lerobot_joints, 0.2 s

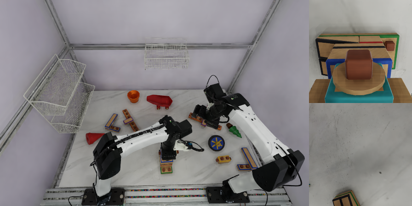R joints 19 84 88 -72 -5 47, 299 -185 234, 30 19 -94, -40 -87 -30, 87. L joints -62 108 96 -78 -1 25, 170 -9 138, 1 0 -100, -100 -5 -1, 63. Camera -127 62 878, 65 -1 -76, -2 -100 0
{"right_j1.pos": 19.1, "right_j2.pos": 84.5, "right_j3.pos": 87.7, "right_j4.pos": -72.5, "right_j5.pos": -4.7, "right_j6.pos": 46.6, "right_grip.pos": 93, "left_j1.pos": -61.5, "left_j2.pos": 108.3, "left_j3.pos": 96.1, "left_j4.pos": -77.6, "left_j5.pos": -0.6, "left_j6.pos": 24.6, "left_grip.pos": 67}

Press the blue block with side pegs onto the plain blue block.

{"right_j1.pos": 19.0, "right_j2.pos": 84.5, "right_j3.pos": 87.7, "right_j4.pos": -72.5, "right_j5.pos": -4.7, "right_j6.pos": 46.6, "right_grip.pos": 93, "left_j1.pos": -61.0, "left_j2.pos": 108.7, "left_j3.pos": 94.2, "left_j4.pos": -76.0, "left_j5.pos": -0.2, "left_j6.pos": 24.6, "left_grip.pos": 23}
